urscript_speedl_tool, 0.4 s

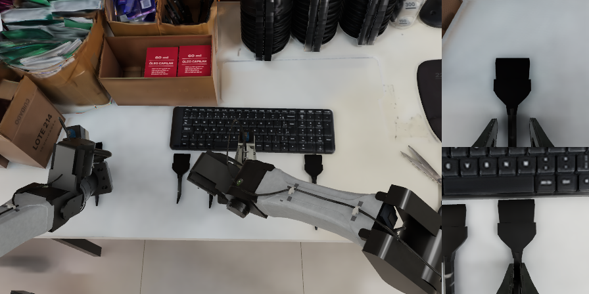R 1 850 274, 2 91 42, 100 1 -6, 8. L -332 850 307, -10 83 55, 99 1 17, 35. Camera 864, -5 92 39, 100 6 0

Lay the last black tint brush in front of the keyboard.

speedl(in_tool([0.004, -0.003, -0.010, 0.04, 0.02, 0.00]), a=5) # right
rq_move(255) # right
speedl(in_tool([0.000, 0.000, 0.000, 0.00, 0.00, 0.00]), a=5) # left
rq_move(255) # left
